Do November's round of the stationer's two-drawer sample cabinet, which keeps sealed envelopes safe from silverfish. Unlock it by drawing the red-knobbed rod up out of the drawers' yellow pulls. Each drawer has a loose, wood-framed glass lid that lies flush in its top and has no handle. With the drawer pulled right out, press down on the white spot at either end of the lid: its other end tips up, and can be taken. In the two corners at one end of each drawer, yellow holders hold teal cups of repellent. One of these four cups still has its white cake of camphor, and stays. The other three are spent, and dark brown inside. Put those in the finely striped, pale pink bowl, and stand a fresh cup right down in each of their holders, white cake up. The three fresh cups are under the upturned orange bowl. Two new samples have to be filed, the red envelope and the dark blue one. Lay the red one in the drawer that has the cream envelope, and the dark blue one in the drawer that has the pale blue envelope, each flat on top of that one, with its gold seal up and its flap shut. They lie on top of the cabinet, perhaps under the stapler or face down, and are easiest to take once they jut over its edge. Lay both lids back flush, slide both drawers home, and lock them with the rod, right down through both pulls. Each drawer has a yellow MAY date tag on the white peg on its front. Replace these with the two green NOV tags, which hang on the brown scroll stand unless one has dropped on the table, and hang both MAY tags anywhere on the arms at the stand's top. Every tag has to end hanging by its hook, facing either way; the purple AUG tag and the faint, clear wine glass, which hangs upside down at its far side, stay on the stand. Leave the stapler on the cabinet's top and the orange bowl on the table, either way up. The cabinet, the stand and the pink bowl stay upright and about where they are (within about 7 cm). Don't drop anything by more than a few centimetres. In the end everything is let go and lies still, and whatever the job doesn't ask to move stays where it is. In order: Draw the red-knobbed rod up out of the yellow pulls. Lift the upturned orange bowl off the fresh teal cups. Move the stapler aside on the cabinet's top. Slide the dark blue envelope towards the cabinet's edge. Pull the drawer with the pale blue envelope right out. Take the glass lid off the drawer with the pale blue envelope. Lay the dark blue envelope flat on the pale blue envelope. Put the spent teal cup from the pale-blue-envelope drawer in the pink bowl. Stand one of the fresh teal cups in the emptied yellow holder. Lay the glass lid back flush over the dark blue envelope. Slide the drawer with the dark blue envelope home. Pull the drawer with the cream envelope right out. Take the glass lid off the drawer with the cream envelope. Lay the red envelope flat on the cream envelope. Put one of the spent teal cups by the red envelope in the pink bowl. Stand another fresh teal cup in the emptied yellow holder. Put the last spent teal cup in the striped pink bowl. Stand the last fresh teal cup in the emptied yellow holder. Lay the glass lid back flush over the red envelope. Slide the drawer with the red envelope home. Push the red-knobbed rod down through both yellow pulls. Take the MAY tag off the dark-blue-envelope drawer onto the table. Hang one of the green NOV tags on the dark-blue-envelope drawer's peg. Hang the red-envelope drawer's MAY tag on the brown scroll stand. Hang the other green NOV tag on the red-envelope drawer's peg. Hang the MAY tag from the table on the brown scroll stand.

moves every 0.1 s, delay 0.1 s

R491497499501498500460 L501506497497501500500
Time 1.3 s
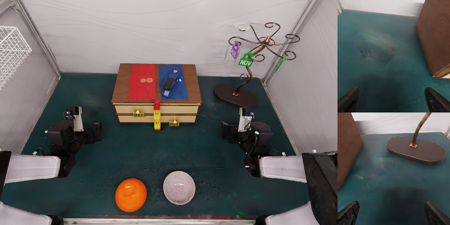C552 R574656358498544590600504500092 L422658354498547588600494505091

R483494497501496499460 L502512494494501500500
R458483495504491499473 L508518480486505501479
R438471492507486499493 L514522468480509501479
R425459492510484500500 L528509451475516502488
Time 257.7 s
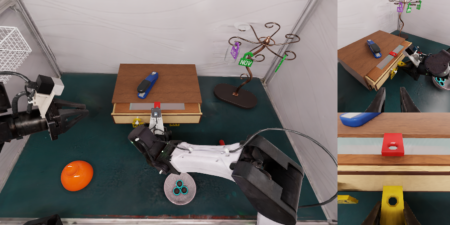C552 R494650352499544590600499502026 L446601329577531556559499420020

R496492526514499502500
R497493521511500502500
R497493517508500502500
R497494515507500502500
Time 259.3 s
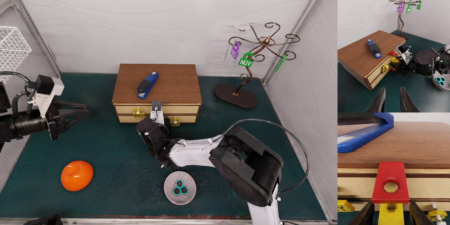C552 R495653359499534594600496502049 L446601329577531556559499420020

R529486447483497484500
R546466452479498481500
R568465459473498481500
R580477461467497480500
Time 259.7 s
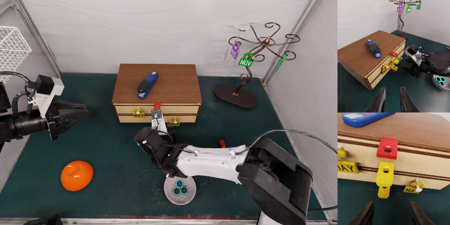C552 R502643345499547588598485509049 L446601329577531556559499420020

R589504466461497480500
R591522466457496481500
R588534468454494486500
R584538469453494491500
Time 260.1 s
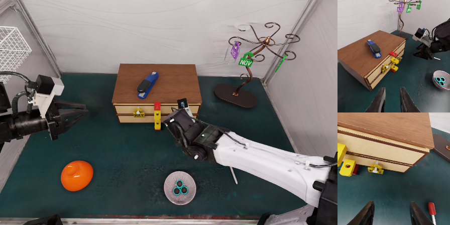C552 R530643341509574567596476514049 L446601329577531556559499420020

R579543475452496498500
R572546479451498504500
R552541491456500509500
R534537499460500512500
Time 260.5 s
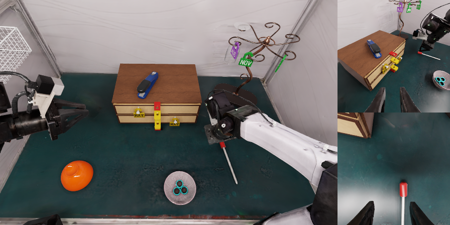C552 R558656342512595528597484515049 L446601329577531556559499420020

R514524498471499512500
R503513495479498511500
R497503486486498507500
R495498485490498505500
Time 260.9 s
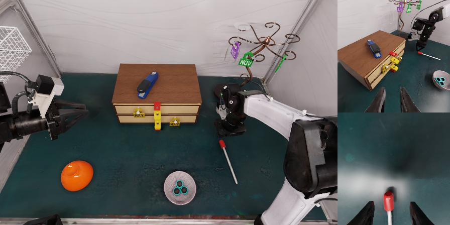C552 R563663346502600509599496516049 L446601329577531556559499420020

R497498484492498503500
R498498485493499501500
R499498486493500501500
R500498487494500501500
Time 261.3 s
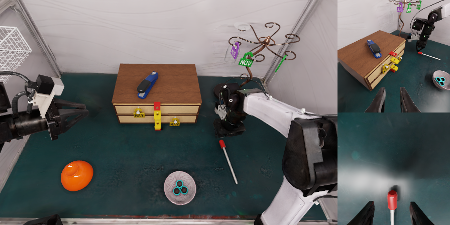C552 R562663345501600507598498517049 L446601329577531556559499420020

R500499489494500501500
R500500491496500500500
R501500494
R501500497
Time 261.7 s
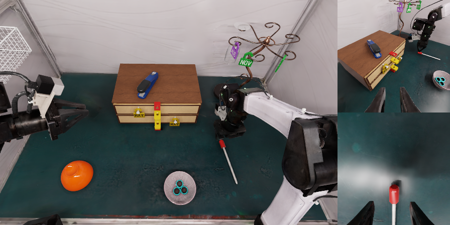C552 R562663342500600502598500518049 L446601329577531556559499420020

hold
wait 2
R501506500498500500500
R502512499496500499500
R503519497494500499500
